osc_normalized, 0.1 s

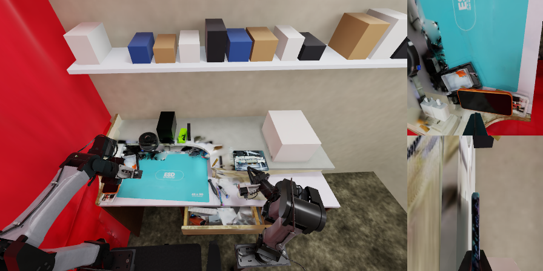R 322 -308 125, 89 45 -5, 5 1 100, 7. L 292 258 185, 38 -7 -92, -91 16 -39, 0. Camera -99 -68 844, 67 -3 -74, -4 -100 0

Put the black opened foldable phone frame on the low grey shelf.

[-0.003, 0.000, -0.030, 0.016, 0.036, -0.002, 0.96, 0.000, 0.000, 0.000, 0.000, 0.000, 0.000, 1.00]
